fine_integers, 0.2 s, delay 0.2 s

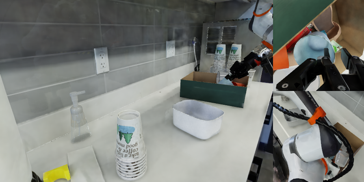R 477 -413 123, 58 41 -71, 10 82 56, 24. Camera 84 534 373, 75 -58 -32, -62 -79 -4
47738,-41273,12303,3654,24575,7076,2438

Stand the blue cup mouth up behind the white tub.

48794,-40810,10877,3720,24686,6753,2443
